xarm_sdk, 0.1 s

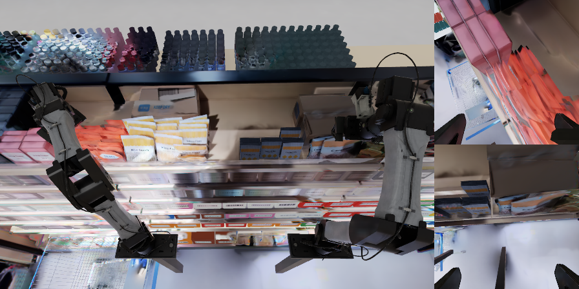R 267 -350 323, 46 -1 -89, -4 -100 -1, 92. L 354 603 235, 30 53 -79, 86 -51 -1, 92. Camera -163 34 941, 53 2 -84, 0 -100 -2
right.set_servo_cartesian([266.7, -349.9, 322.9, -179.2, -27.3, -2.6])
right.set_gripper_position(850)
left.set_servo_cartesian([354.5, 602.8, 235.2, -179.3, -37.7, 59.0])
left.set_gripper_position(850)

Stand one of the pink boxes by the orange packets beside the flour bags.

left.set_servo_cartesian([360.7, 642.9, 235.3, -179.4, -41.1, 68.9])
